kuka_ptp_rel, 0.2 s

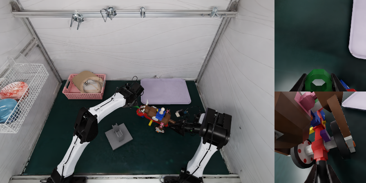R joints -21 114 54 -43 -66 -79, 309 -281 51, 31 87 -38, 78 -47 -42, 19. L joints -40 139 127 -55 -24 -43, 460 -11 97, 52 7 -85, 15 -99 1, 40. Camera -125 -61 900, 65 -1 -76, -1 -100 0

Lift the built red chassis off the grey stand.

R: PTP_REL {A1 -0.04, A2 0.52, A3 0.74, A4 -1.55, A5 -0.07, A6 -1.43}
R: GRIP(0.0)
L: PTP_REL {A1 -0.05, A2 0.64, A3 0.68, A4 -1.29, A5 -1.14, A6 -2.18}
L: GRIP(0.0)
